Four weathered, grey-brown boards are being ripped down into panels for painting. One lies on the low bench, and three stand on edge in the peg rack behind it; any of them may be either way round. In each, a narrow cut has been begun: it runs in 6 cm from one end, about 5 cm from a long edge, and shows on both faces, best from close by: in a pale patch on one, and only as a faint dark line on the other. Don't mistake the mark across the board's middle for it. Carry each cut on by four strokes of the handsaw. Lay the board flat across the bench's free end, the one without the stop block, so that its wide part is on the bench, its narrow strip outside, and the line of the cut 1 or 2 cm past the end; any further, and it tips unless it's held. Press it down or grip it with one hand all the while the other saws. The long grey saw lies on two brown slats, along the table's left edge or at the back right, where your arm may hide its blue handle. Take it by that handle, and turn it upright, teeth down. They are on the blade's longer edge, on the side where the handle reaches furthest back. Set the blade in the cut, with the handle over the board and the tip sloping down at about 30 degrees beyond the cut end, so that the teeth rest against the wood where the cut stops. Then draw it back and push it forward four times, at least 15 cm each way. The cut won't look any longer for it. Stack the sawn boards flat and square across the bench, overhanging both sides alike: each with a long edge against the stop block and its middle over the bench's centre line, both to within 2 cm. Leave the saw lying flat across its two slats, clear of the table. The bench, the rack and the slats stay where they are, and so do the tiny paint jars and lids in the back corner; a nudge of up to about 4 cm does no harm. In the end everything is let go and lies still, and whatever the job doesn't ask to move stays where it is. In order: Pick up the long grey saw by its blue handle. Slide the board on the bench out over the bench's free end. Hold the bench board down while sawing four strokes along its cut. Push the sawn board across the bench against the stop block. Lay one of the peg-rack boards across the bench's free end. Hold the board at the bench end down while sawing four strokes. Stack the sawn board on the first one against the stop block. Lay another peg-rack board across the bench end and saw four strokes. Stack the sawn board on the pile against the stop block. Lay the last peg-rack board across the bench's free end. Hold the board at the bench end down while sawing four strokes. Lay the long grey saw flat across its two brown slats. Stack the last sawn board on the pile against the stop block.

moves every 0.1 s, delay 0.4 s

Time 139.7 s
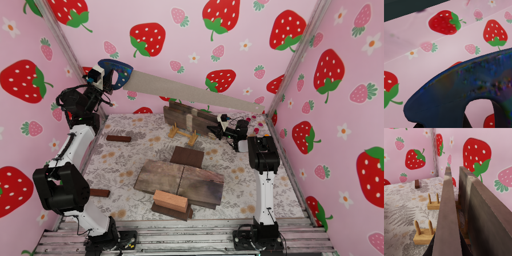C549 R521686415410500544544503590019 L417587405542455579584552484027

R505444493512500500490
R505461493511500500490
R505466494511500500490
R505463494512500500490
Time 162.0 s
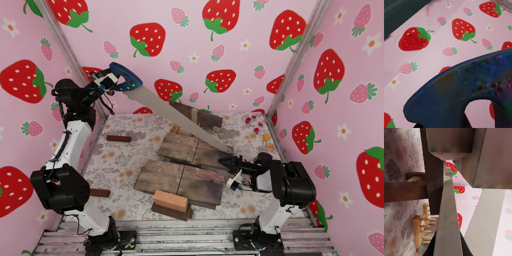C549 R529681353403501525499400500019 L427589402565472571552584486027

R499503498 L549502472514498502490
R499503498 L545503475514496500490
R500503498 L541502478514494499490
R500503498 L537500480514492498490
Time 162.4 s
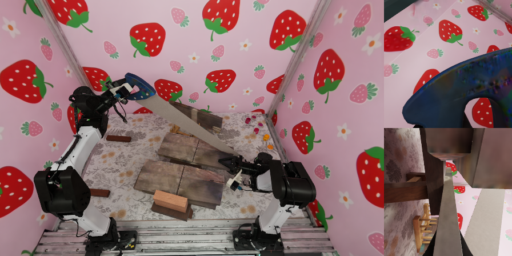C549 R529682353403501525499400500019 L441600399569476569551584479028

R500503498 L524492484515491498490
R500503499 L512483487516489497490
R499503499 L490471494516487497490
R500503499 L474464500515486497490
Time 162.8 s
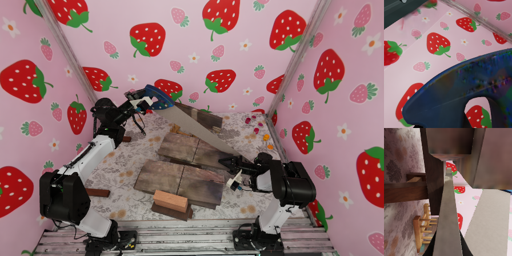C549 R529682353403501525499400500019 L460608392572475564548585478027

R500503499 L456456507514486497490
R500503499 L442449511513485498490
R500503499 L432443514512486499490
R499503499 L430442515512486500490
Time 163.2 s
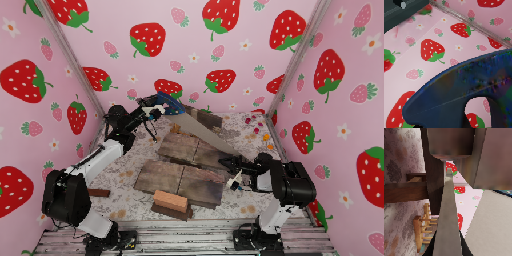C549 R529682352403501525499400500019 L469612389574474562547586480027

R500503499 L431444516511486500490
R500503499 L433448518510486500490
R499503499 L437455521508487500490
R500503499 L438462524506487500490
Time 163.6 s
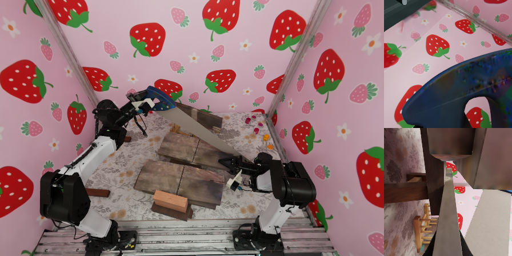C549 R529682352403501525499400500019 L457606392573474564548585479027

R500503499 L448470521505488499490
R500503499 L458475517505490499490
R500503499 L480485509506491500490
R500503499 L497492503506493500490
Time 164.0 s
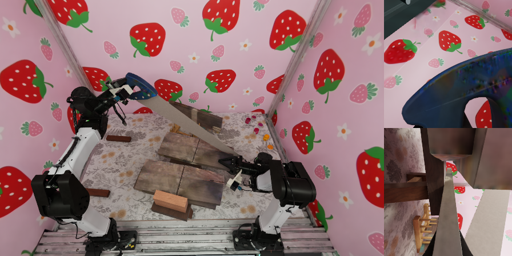C549 R529682353403501525499400500019 L440594396572474565548586481027

R500503499 L517502496507493500490
R500503499 L530509491508493500490
R499503499 L541509484511493501490
R499503499 L544500478515494501490
